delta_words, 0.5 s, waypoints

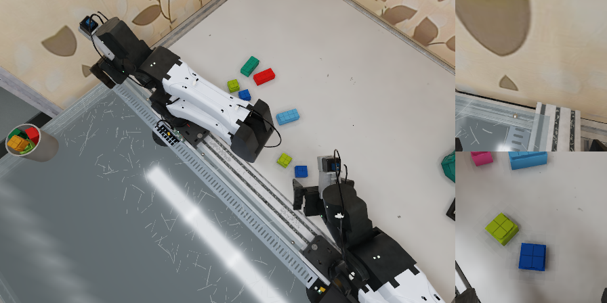R 217 632 109, -7 71 70, 99 0 10, 94. L -325 561 434, -73 48 48, 55 -1 84, 94. Camera 714, -1 96 29, 100 1 0

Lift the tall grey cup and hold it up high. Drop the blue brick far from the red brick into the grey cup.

R left 7 down 6 away 2 tipaway 1 cw 2 L left 104 down 28 near 132 ccw 36 tipleft 4
